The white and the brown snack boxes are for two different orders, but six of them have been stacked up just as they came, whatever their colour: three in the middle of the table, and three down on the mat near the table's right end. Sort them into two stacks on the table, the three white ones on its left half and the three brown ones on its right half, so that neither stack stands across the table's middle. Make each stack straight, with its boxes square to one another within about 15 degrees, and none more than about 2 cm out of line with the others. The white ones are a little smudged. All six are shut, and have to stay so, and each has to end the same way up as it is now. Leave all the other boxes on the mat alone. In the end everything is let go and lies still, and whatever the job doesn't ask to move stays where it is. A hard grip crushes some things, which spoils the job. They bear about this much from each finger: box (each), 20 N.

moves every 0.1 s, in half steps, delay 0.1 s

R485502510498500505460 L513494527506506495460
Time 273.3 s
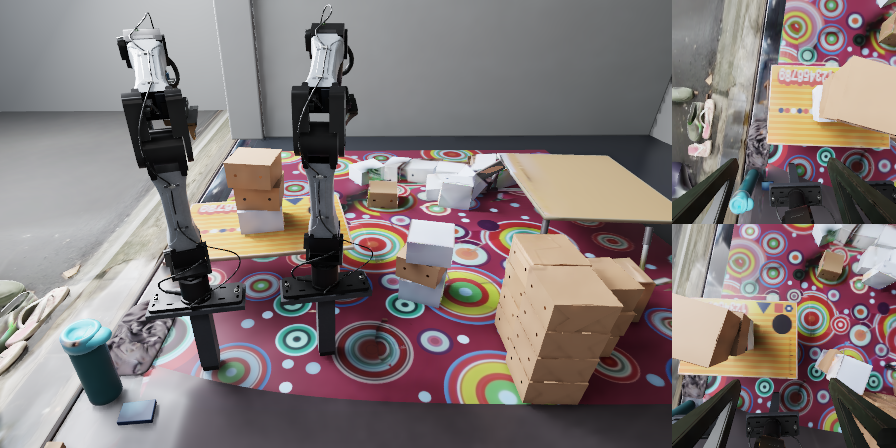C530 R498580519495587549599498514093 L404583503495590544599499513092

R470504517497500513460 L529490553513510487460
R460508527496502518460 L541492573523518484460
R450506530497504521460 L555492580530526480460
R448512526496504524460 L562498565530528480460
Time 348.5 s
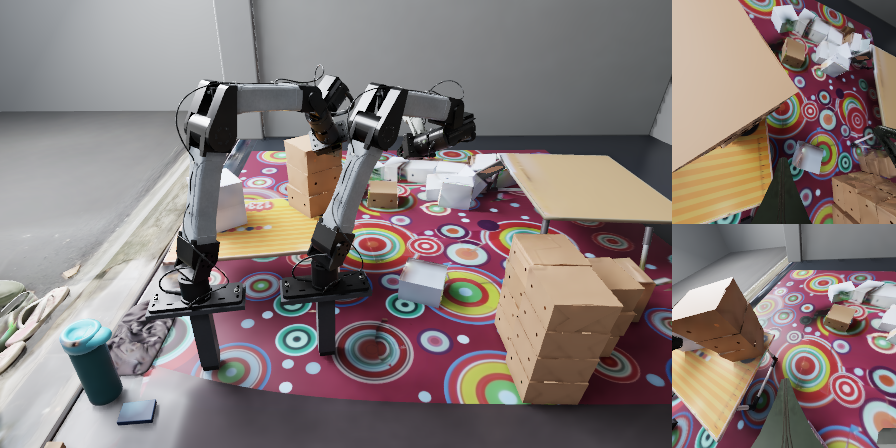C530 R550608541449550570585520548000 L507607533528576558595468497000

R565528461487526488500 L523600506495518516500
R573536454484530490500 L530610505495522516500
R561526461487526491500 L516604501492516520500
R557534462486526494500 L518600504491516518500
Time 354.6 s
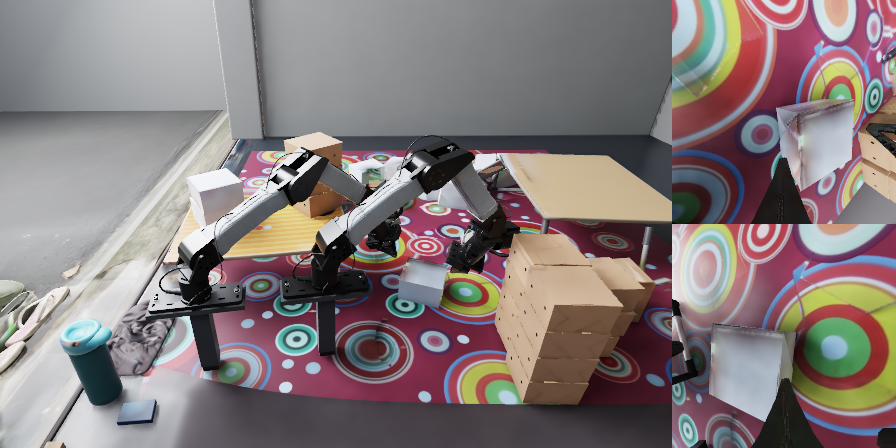C530 R590687503479586546591534477000 L550687520549587504580457458000

R479570499 L527564482488504490500
R470576504497500504500 L535560485494502492500
R472552503 L530540487496502493500
R462538501497500508500 L527534482497502495500
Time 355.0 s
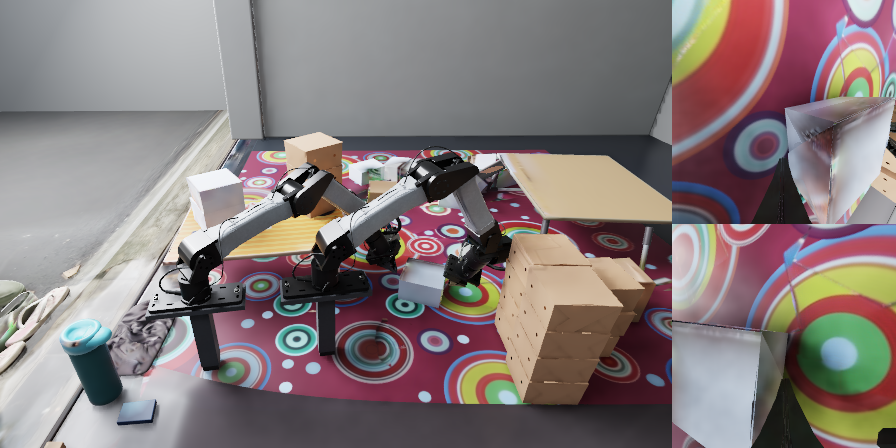C530 R589698503480586546592533477000 L551699519551586500579453460000

R462530508496500506500 L534526479497502495500
R462518514500500504500 L543514474498504492500
R455510518499500507500 L545508464496506493500
R451504518501498511500 L547498456496510491500
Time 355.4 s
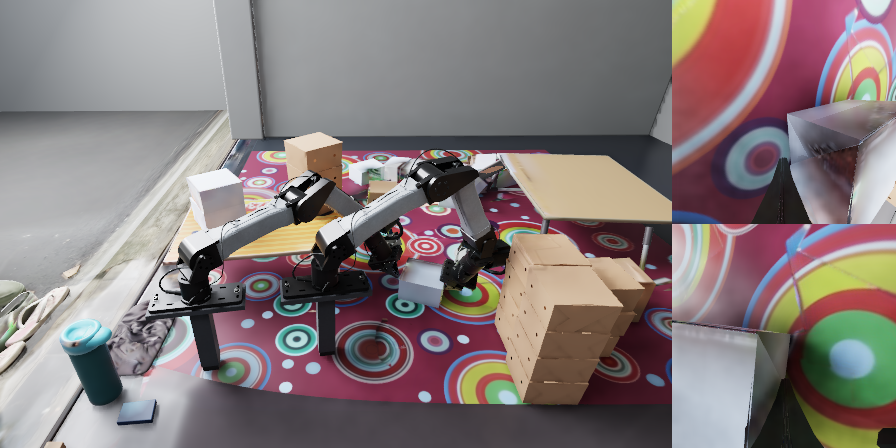C530 R587701504480586546592533478000 L554703518552585500578452460000

R453498519504498512500 L550488453495512489500
R450492521504498513500 L552470447493514486500
R440490523506496517500 L562454440492516484500
R443488524508496516500 L562452440492518484500
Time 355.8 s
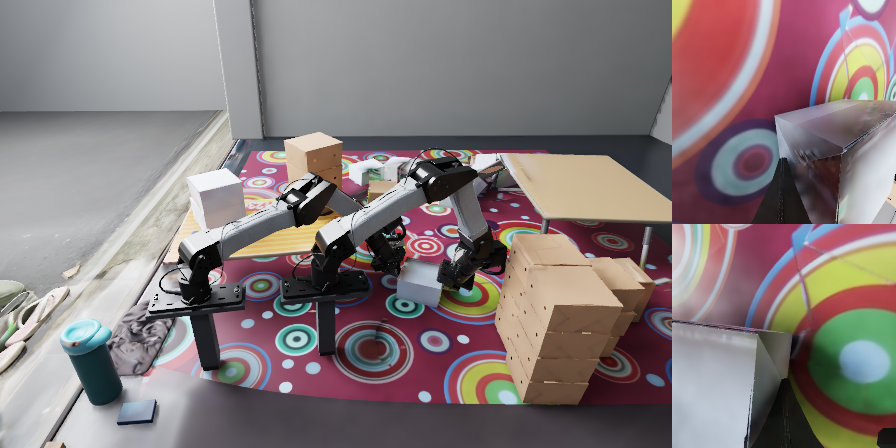C530 R586702504479586546592534478000 L556703517553585500578452460000

R449456523506496513500 L558414446494516483500
R455424522505496511500 L556376452496514484500
R459426525507496510500 L559378453497514481500
R468442530509498509500 L569384459500514478500
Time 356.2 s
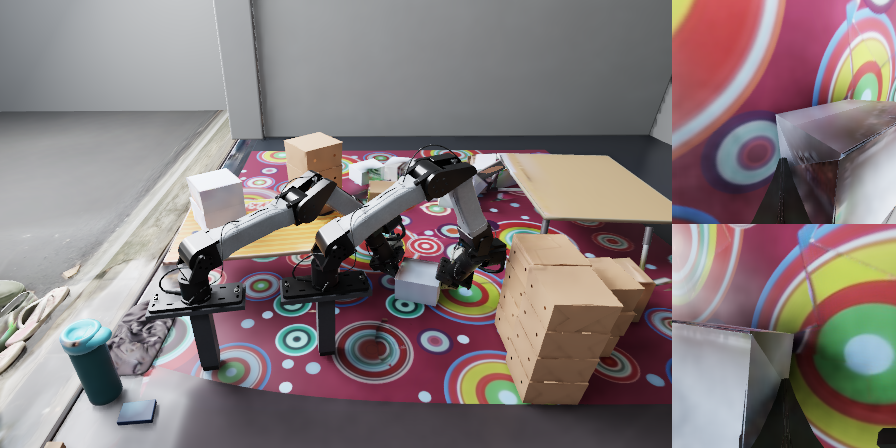C530 R584698504478587545591535477000 L554700516550586499579453461000

R464468527509498509500 L564408457498514479500
R456480524508498512500 L556434452496516482500
R453482523506496513500 L555436450496516482500
R455482522506496513500 L556434452496514482500
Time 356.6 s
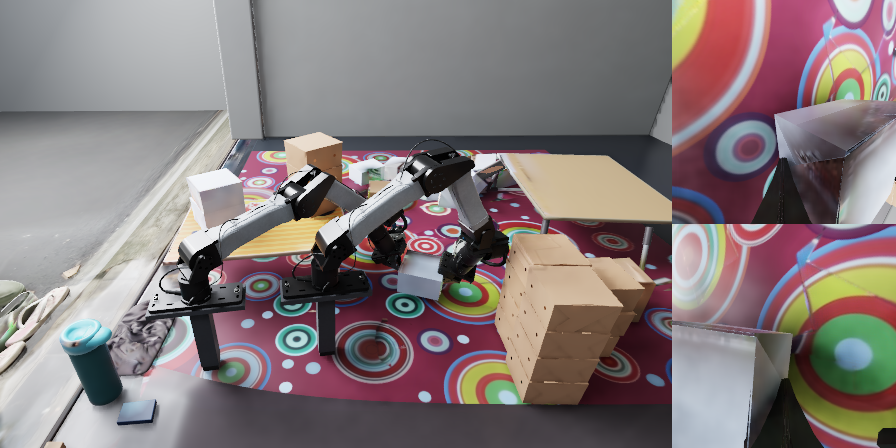C530 R586695504480587546592533477000 L556696517552586500578452460000

R458484523508496512500 L555434454496514482500
R458486523508496512500 L555436454496514482500
R458486523506496513500 L555436454496514482500
R451454522508488512500 L547406454495510480500
R445422523507482510500 L538374456494504479500
R439390530510476506500 L525342465496498478500
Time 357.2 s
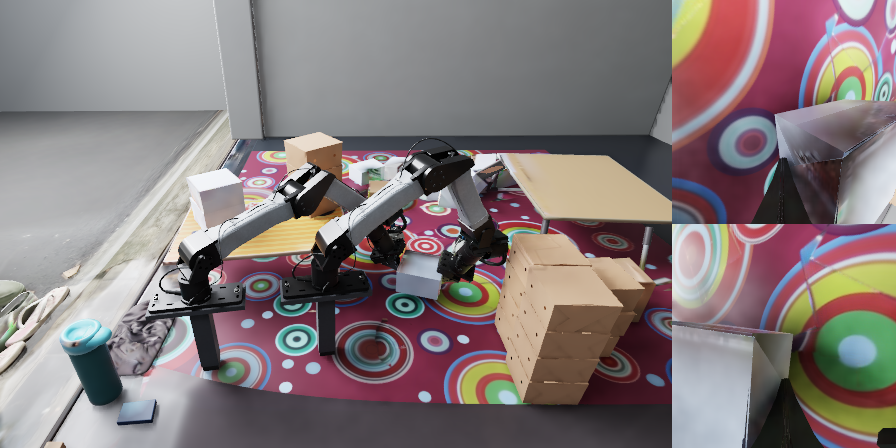C530 R584693504478587544591535478000 L554694516551586499580453462000

R450412534511480504500 L537360470497500477500
R442414536512478505500 L522362478498496479500
R422416528508478512500 L499372476496494484500
R408402526506474513500 L480362479495490485500
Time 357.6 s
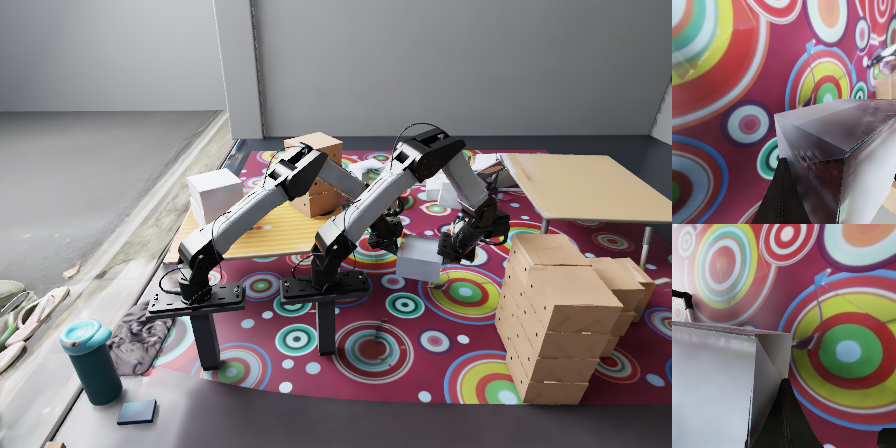C530 R582678505476587543593533485000 L551679515552585503581452466000

R404390528508472507500 L475350481498488483500
R403392524510472506500 L469350478498486483500
R392404516508474507500 L459366471499486485500
R386414508506474508500 L451378469497486486500
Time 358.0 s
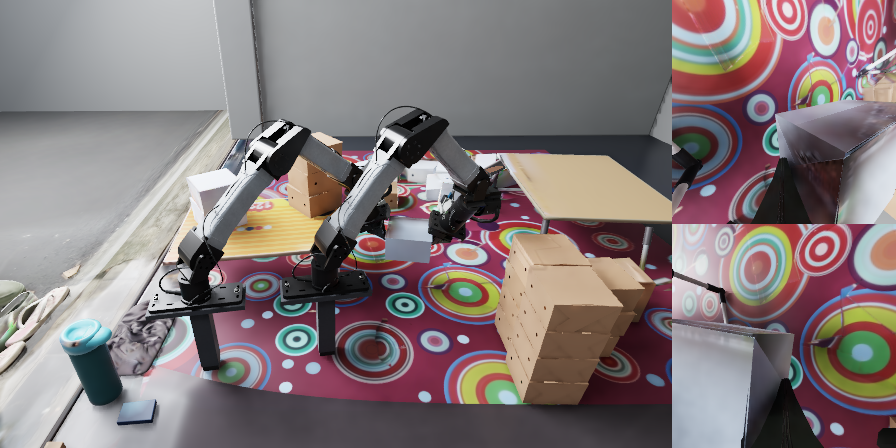C530 R572661507470586541594534495000 L540662514551586508584452475000

R386428505506476508500 L450396467498488487500
R392438503506478508500 L453406470498490487500
R402448500504480509500 L463420471498492487500
R401450498505480511500 L462426472498492487500
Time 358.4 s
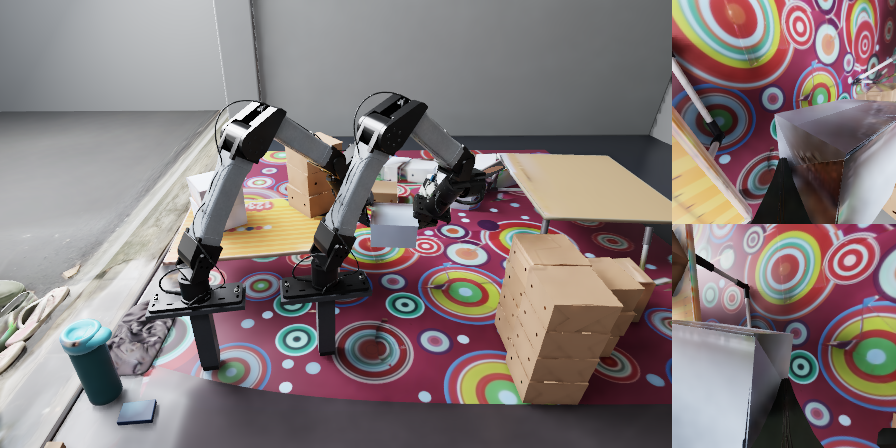C530 R559649507467586538594534504000 L527650511549586514587453483000

R398450497505480511500 L457426472498492487500
R400452496505482511500 L460430473498492487500
R389440497505480511500 L448422472499488489500
R378432494505478511500 L436416470499486489500
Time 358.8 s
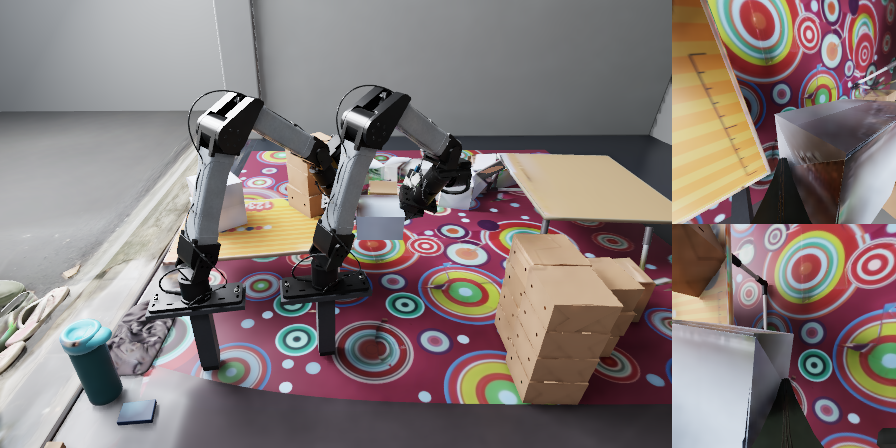C530 R548642506463586536593535512000 L516643508547586517588454490000

R367420493505478511500 L424408469499484489500
R366414496506480513500 L424406469499484489500
R366408500508480512500 L420406470499482489500
R368404504508482512500 L419408471499482489500
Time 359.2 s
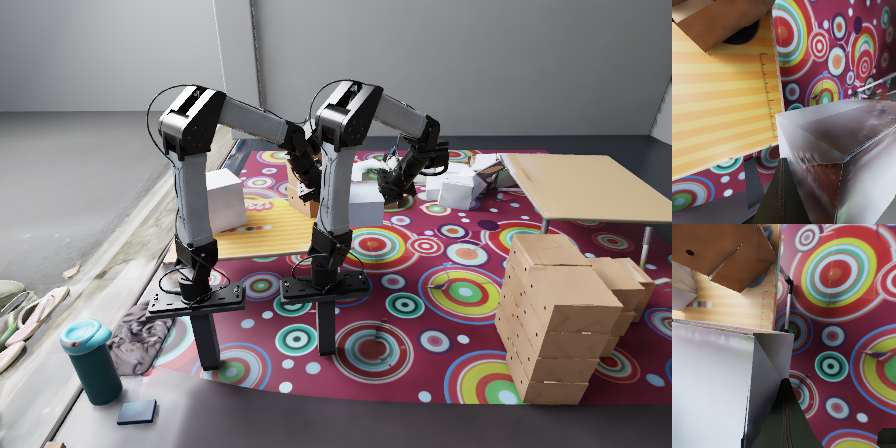C530 R531629506458585531591536523000 L499630503544587522589455501000

R364404505508482512500 L420402479503486487500
R363404508509482513500 L427396487506488486500
R378414512509484513500 L443408493505494484500
R389426511507488514500 L458420496504498482500
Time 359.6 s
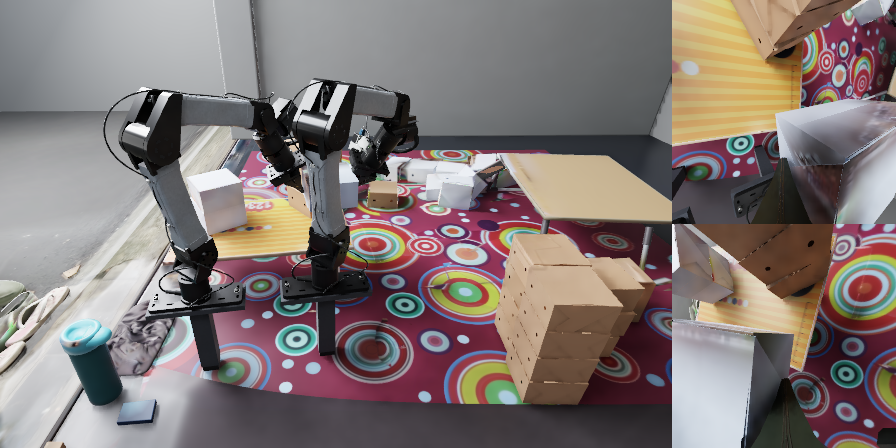C530 R512616506454585526586536536000 L480617499539588527589456513000

R403434511508492516500 L473428500504502482500
R401438512506492517500 L474432502504504482500
R397436513506490517500 L471432505506504481500
R408442513504492518500 L481438507506506481500
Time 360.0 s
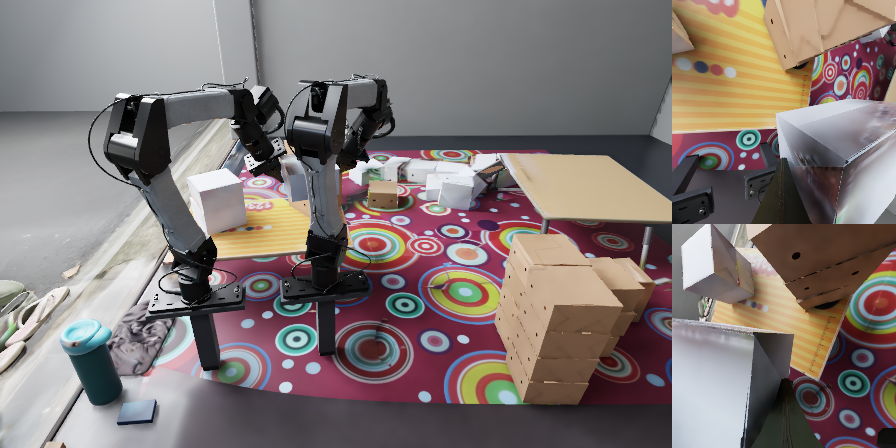C530 R499609508452585523583536543000 L468610499537588530588456521000

R404448514503492519500 L480442510506506481500
R399452517500490518500 L473444513506506481500
R411458515500492518500 L486450512506508481500
R411464520497492517500 L487454518508508480500
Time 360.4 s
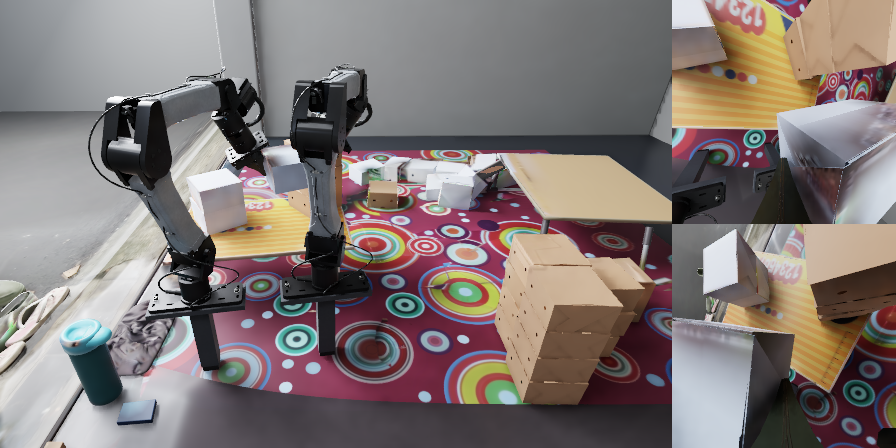C530 R487604511450584520579536549000 L457606500534588532586457527000

R405472525495490516500 L480460523506506481500
R411476522496490515500 L485462523506508481500
R411476522496490515500 L487466527506508481500
R404476523496490515500 L482470531505508479500
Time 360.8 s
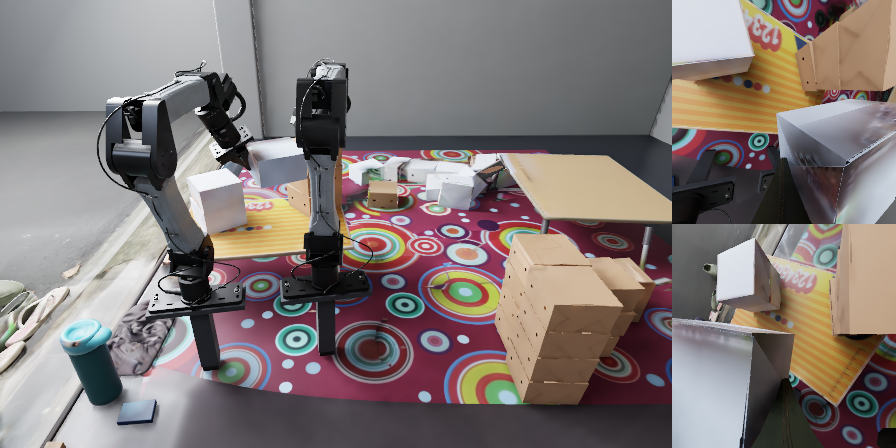C530 R477602516449585515576537553000 L448603502532588535584457532000

R398476524496488515500 L478474536504506480500
R396480525495486516500 L478478540506506481500
R394482526496486518500 L478480545508506480500
R388484527496484518500 L474482547508506480500
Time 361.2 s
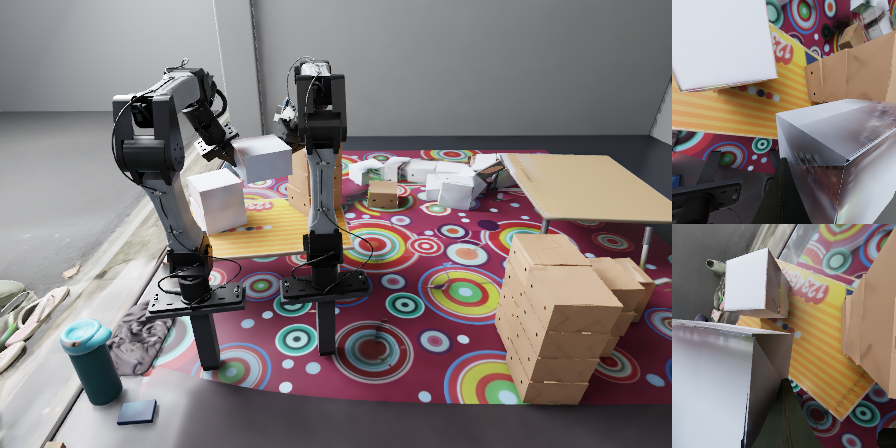C530 R466602521449585511573537557000 L437602506530588536582457538000

R411482515496488518500 L492480538508510480500
R411482513496488518500 L493482539509510482500
R401484516496486518500 L487484547511510481500
R385486524496484518500 L473488554511508481500
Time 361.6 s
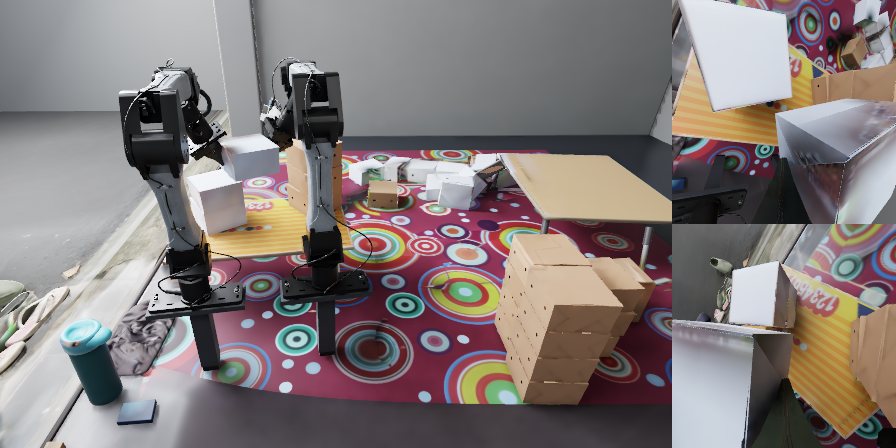C530 R456603527448585508571538560000 L428603510528588538580457541000

R402488513496486518500 L487488547510510479500
R403490511496490518500 L487490551513514480500
R398488515497492517500 L485490559514516479500
R383494521497490517500 L473496567514516479500
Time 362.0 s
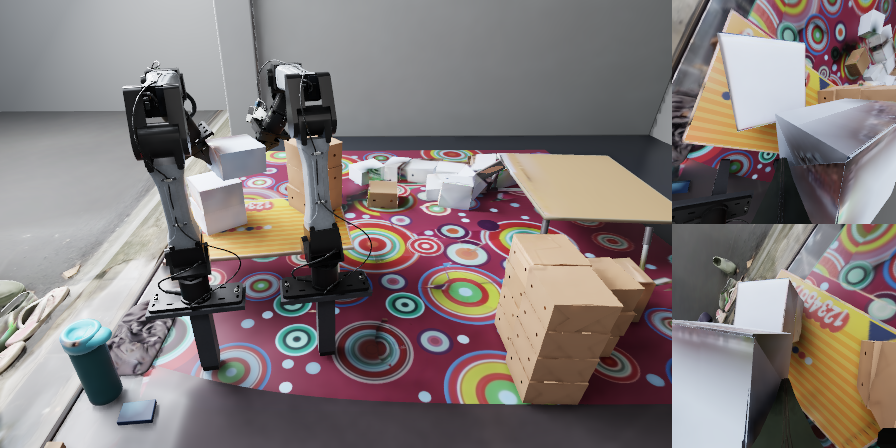C530 R446605533447585506568538562000 L418605515527588538579457544000

R400494510495492516500 L488496557514518479500
R401498507495492516500 L491500558514518479500
R397498509496492518500 L488500562517518480500
R391502510496490518500 L486504565517516480500
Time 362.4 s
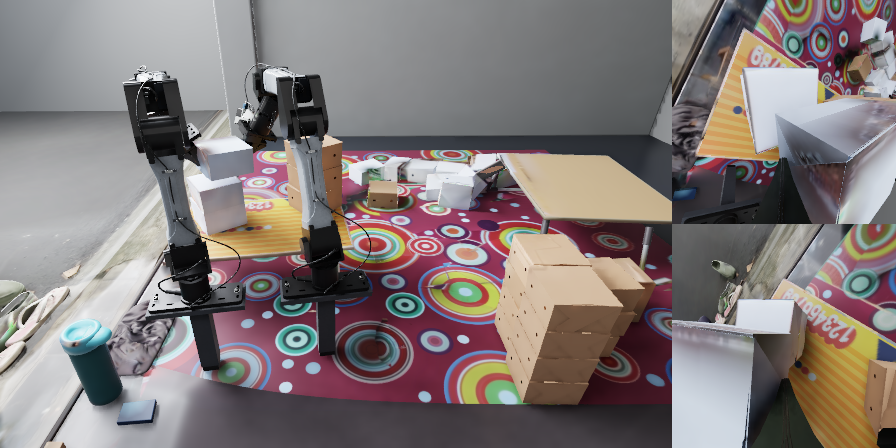C530 R436609539448585506569538562000 L409608521527588538579457544000

R396504503493490517500 L493506557514516479500
R416504493495490516500 L508510547513516480500
R430500486496490515500 L521510537513516480500
R441498480496490515500 L529510530513514480500
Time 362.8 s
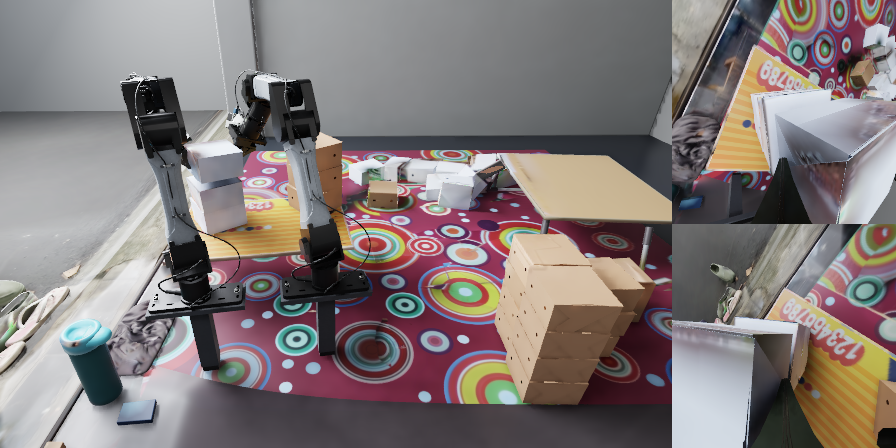C530 R428613544448585506569538561000 L401612526527588538579457544000

R444500477495490516500 L530514525510514479500
R446506473494488514500 L532520520507512479500
R449512470491488513500 L534526514503512479500
R448516468490488512500 L535528512501512479500
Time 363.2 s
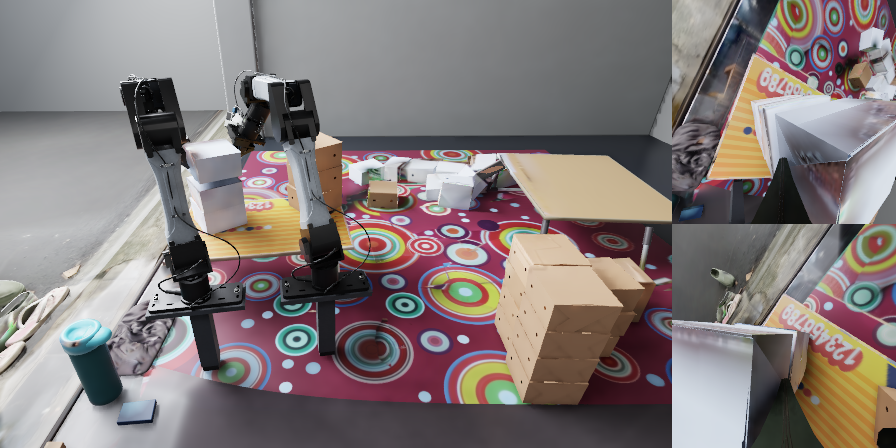C530 R427613545447584508569537562000 L400613528527587541580456541000

R449514470490488512500 L533528513501510479500
R449514470490488512500 L533530513501510479500
R451510469491488513500 L535524512501510479500
R453506468493488513500 L534520510501510479500
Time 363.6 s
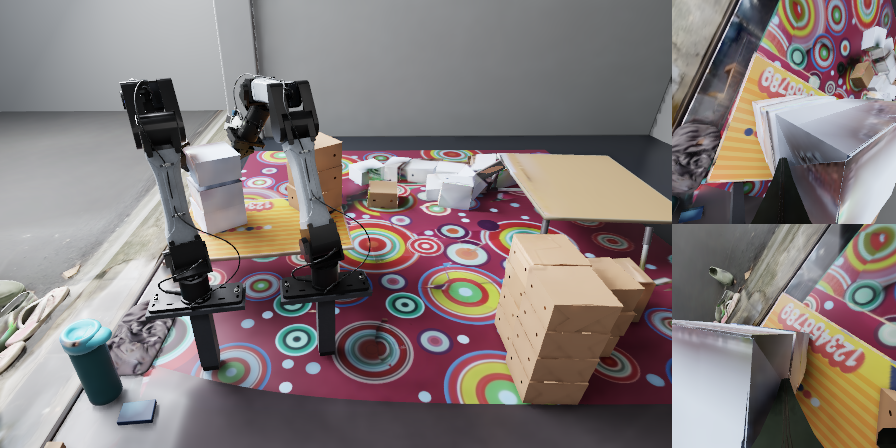C530 R427615546447585508569537562000 L399615528527587540580456542000

R453502468493488513500 L536514509503510479500
R453500468493490513500 L537512511504510480500
R453498468493490513500 L537512511504510480500
R454498467491490513500 L537512511504512480500
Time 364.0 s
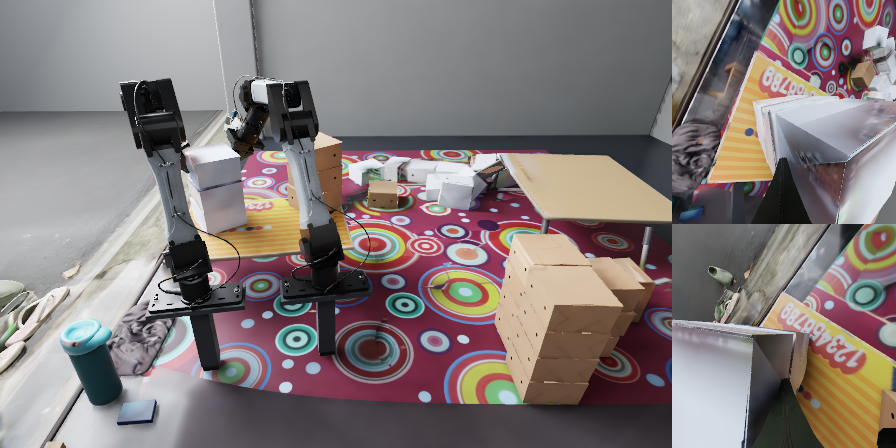C530 R426616546447585508569537562000 L399616528527587540579456542000

R454496467493488513500 L537510511504512480500
R454496467493488513500 L537510511504512480500
R453498465491490513500 L537510515504512480500
R453500461490490512500 L538510521502514481500
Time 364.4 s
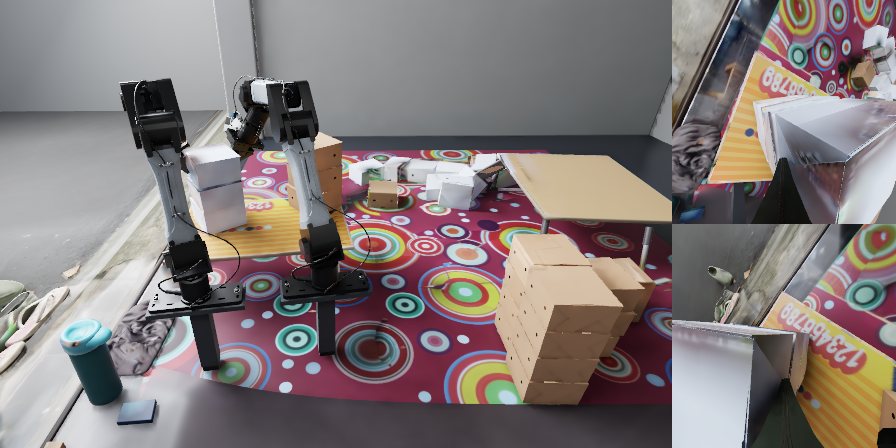C530 R426617545448585508569537562000 L399616528527587540580456542000

R472506476493494508500 L521516516500510487500
R489506492496498504500 L504516512497508495500
R507508510499500503500 L486508503497504499500
R526512530502504499500 L467506496496500504500
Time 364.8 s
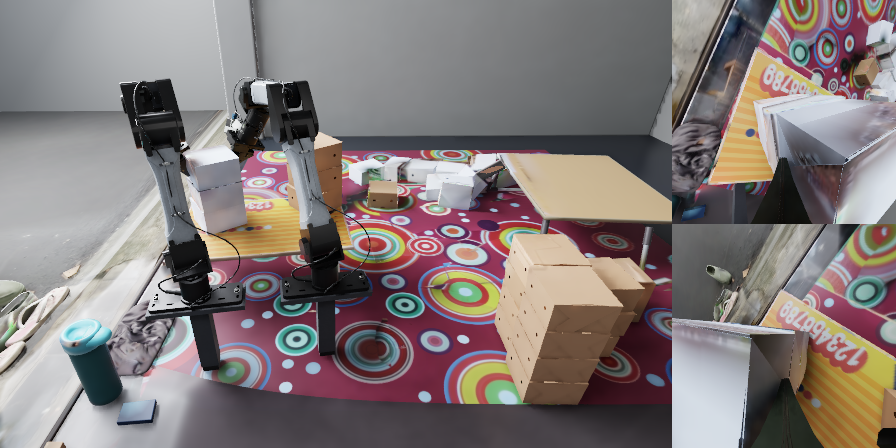C530 R427618545448585507570537561000 L399618528528588538580456541000

R528498533 L462486492
R528482533499502498500 L460468491
R523456533 L462454496
R517440534510500502500 L467452501
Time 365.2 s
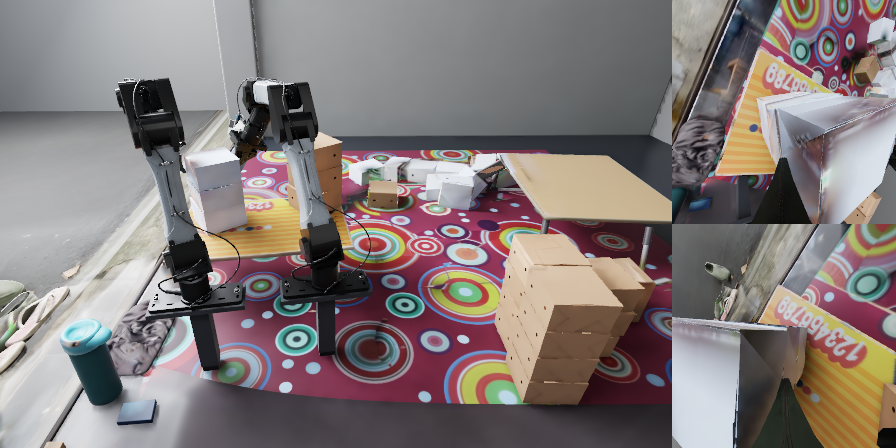C530 R429617546449586503571540558000 L397614527529589536580457542000

R513428534518500504500 L474452506504500507500
R511426535521500505500 L476450510509500509500
R513414538528500511500 L482438518516498514500
R513404540535500516500 L489424523522498518500
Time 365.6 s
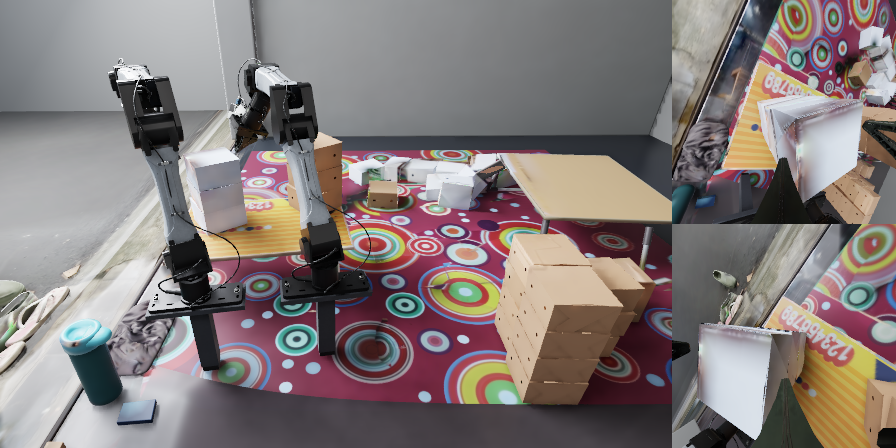C530 R429606549446584508569539561000 L395604528526588540582458539000

R520420508523502511500 L499428494518498513500
R522428482516502505500 L506434468512498510500
R522428464513502503500 L509444455506498504500
R522440469510502502500 L503462465
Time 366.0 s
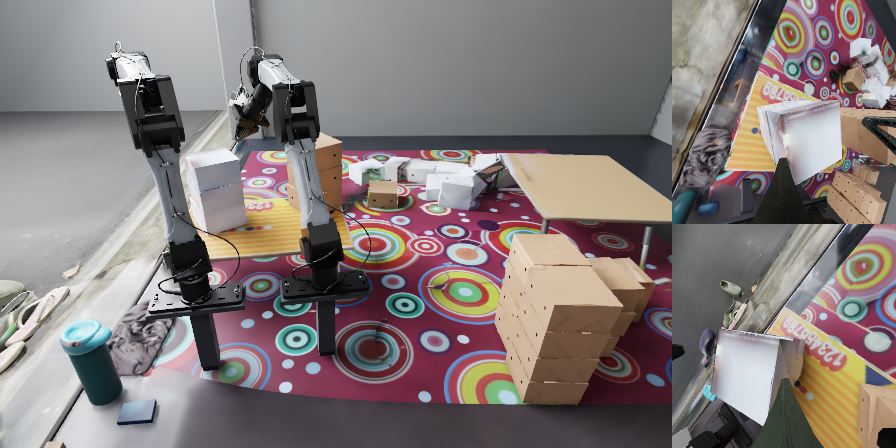C530 R431598549443581513568538563000 L396595526522586546583459537000

R516474474504502498500 L496488478497500499500
R510500479497502495500 L490504480494500496500
R509512482494502492500 L487508482494500496500
R505506484496502493500 L487510487496500496500
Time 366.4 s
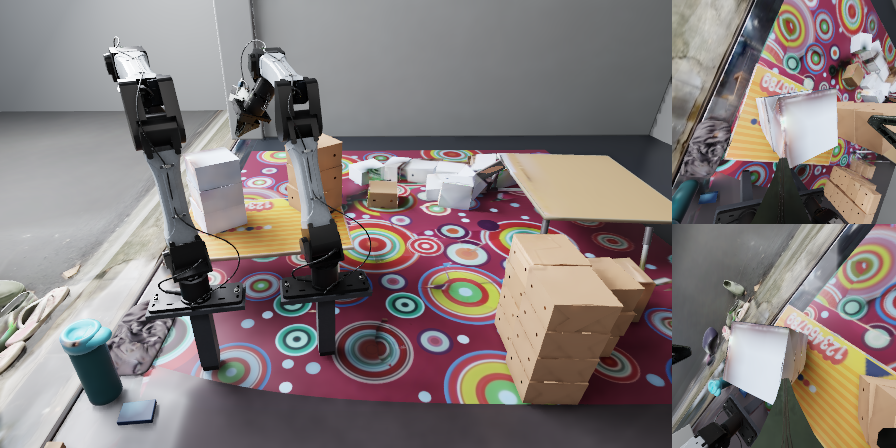C530 R432595545443581512568538563000 L397594522524587543583459538000

R503508487496502493500 L487514488494500496500
R504510489496504491500 L488518490493500495500
R506512490496504491500 L490522489490500494500
R506514495496504491500 L489524487489500492500
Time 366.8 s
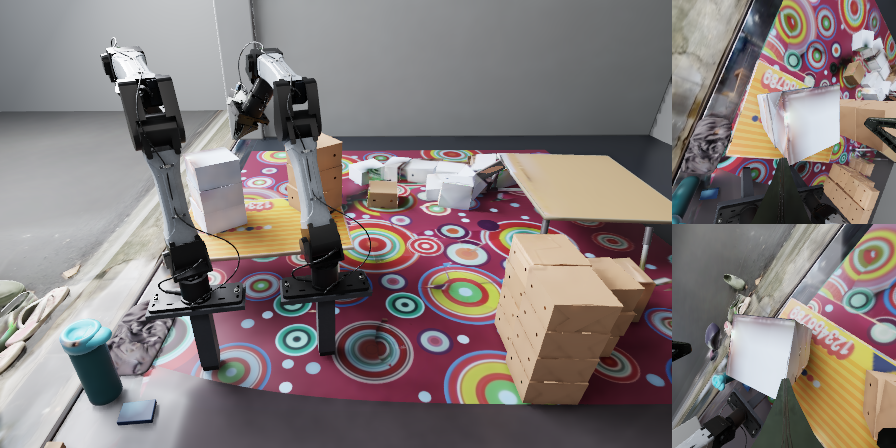C530 R431596542444583508567540562000 L397594520525587542582458538000

R508514498498504492500 L488526490490500494500
R508512503500504491500 L487522496493500495500
R507512505501506493500 L490520498495500494500
R508510507501506493500 L490520498495500494500
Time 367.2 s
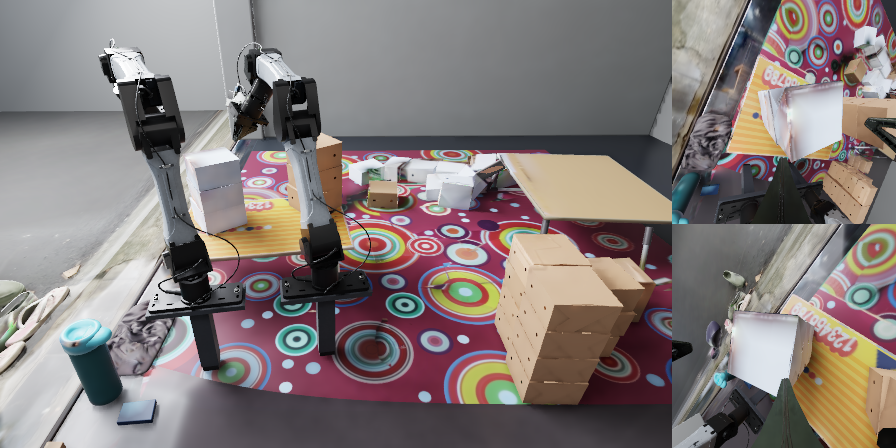C530 R431597541445583506568540562000 L396595519526588540582458539000

R508510507501504493500 L490520498493500495500
R508508507502504495500 L490520498494500496500
R505508506502504495500 L493516499
R504506504 L496508500
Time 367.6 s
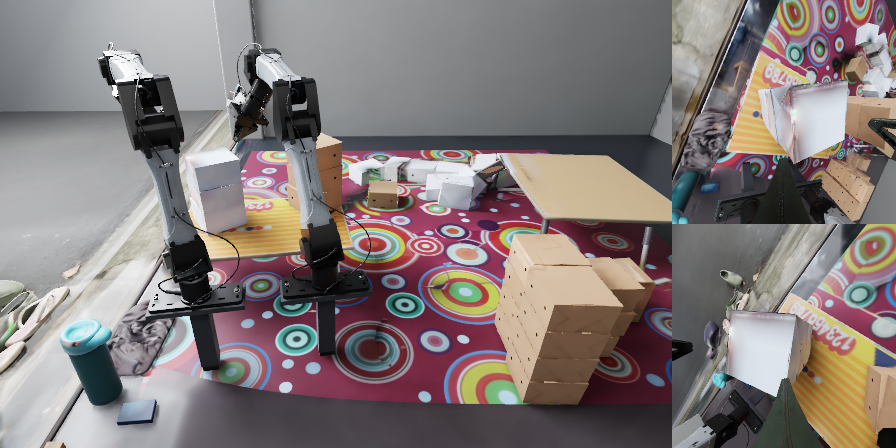C530 R432597541447584507569539561000 L396596519528588538581457540000

R502504504 L499504498
L499504498
L500504500
hold
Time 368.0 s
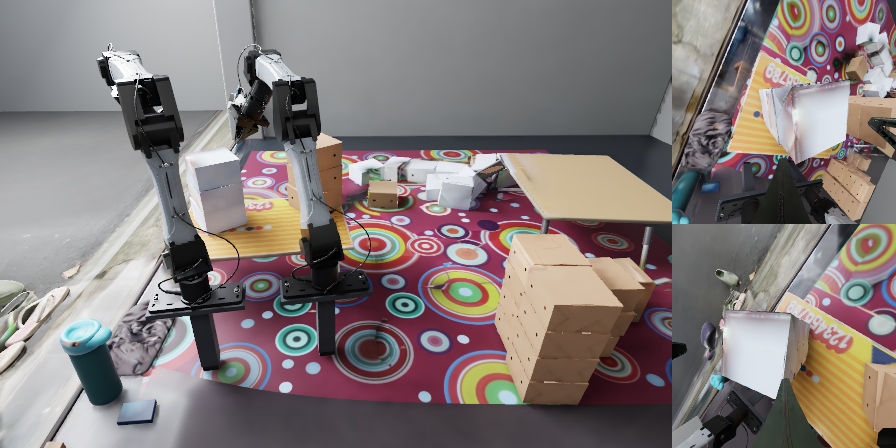C530 R432598541448585507571538560000 L395597519528588538581457540000

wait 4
R506486481501500502540 L501490479506498504540
R513474462501500502540 L501478457513498507540
R512468465501500502540 L500470460515500508540
R511448463506500504540 L503448461522502513540
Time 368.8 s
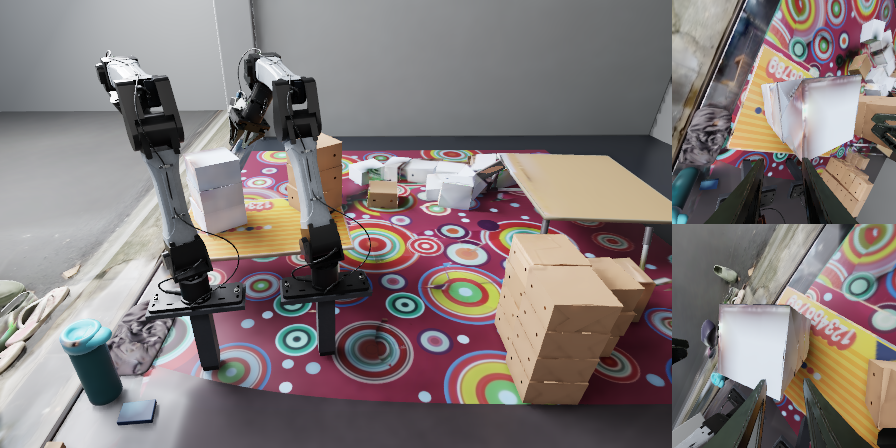C530 R433600539449586505571538559044 L395599515528588537580457542044

R513452462506500504540 L506450463523504515540
R515458459504500503524 L506456459521502514524
R513466467503500501509 L505462470517502512508
R511472472 L504466478516502510500
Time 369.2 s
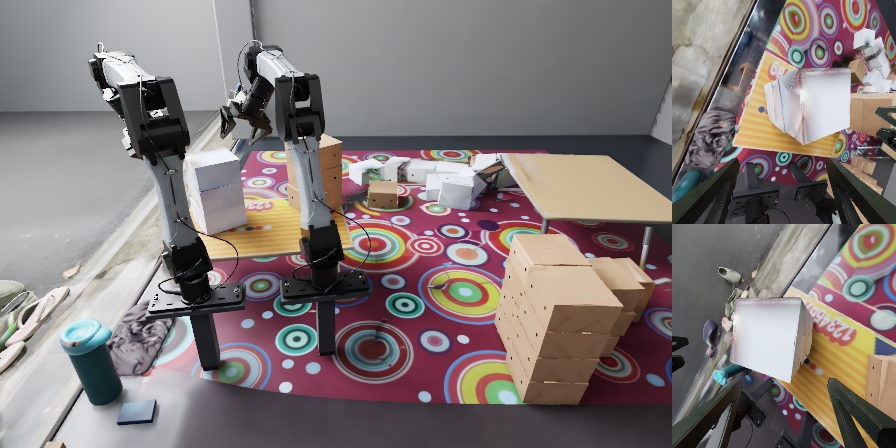C530 R434595535448585507570538560091 L395594509523586544582458538091

R511476472 L504472480513502509500
R513476471 L504472478513502509500
R512474474 L505470479513502509500
R512474474 L505470479513502509500
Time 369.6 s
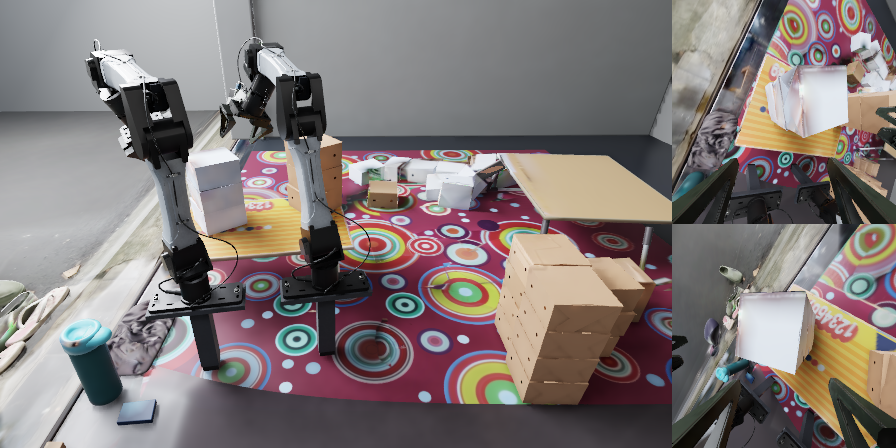C530 R435593532448585507570538560092 L395593506522585547583458537091

R512476474 L505472479513502509500
R512476474 L505472479513502507500
R510478479 L505474484511502508500
R508482485 L508478489510502506500
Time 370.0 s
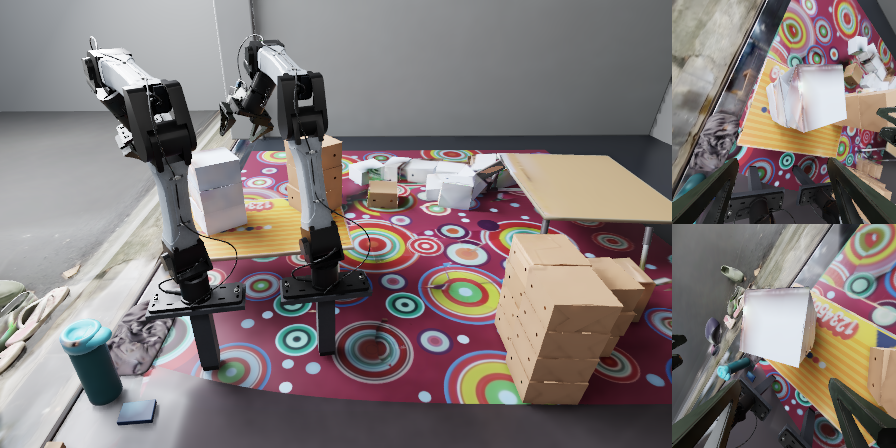C530 R435591530448585507570538560092 L395591504520584550584459535091

R507484487 L509482491507502505500
R507486487 L508482494507502505500
R506486490 L506480495507502505500
R504490494 L506482495507502505500
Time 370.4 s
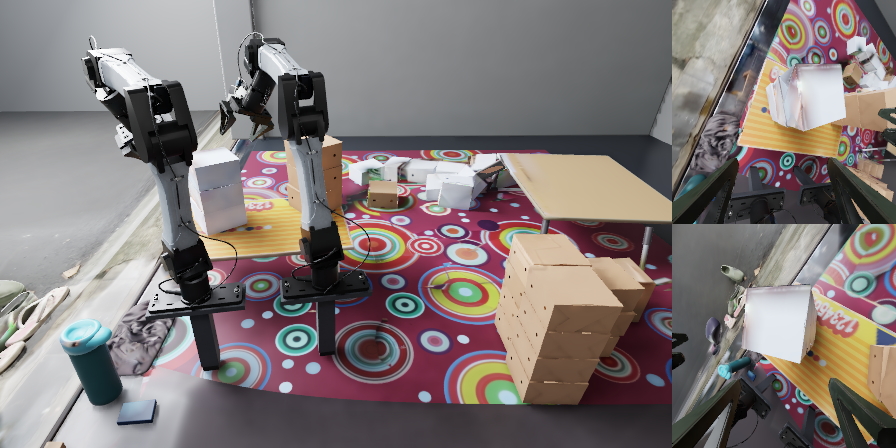C530 R436590529448585508570538560092 L395591503520584551584459534091

R503496496 L504484496506500504500
R500502500 L503490496
L500496500
hold
